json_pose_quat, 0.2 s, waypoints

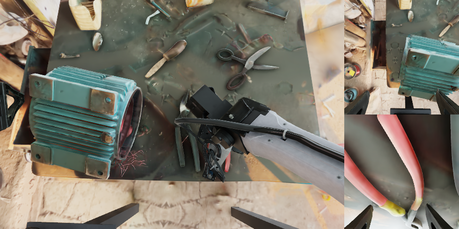R 287 -63 15, 15 -7 -99, 33 94 -2, 73. L 278 354 306, 46 1 -89, -1 -100 -2, 92. Camera 155 52 658, 28 3 -96, 2 -100 -2
{"right": {"position": [0.287, -0.063, 0.015], "rotation": [0.080, 0.167, 0.982, -0.023], "gripper": 0.073}, "left": {"position": [0.278, 0.354, 0.306], "rotation": [0.007, -0.971, 0.005, -0.237], "gripper": 0.092}}

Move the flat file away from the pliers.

{"right": {"position": [0.297, -0.052, 0.045], "rotation": [0.078, 0.167, 0.983, -0.022], "gripper": 0.074}, "left": {"position": [0.279, 0.354, 0.306], "rotation": [0.007, -0.971, 0.005, -0.238]}}
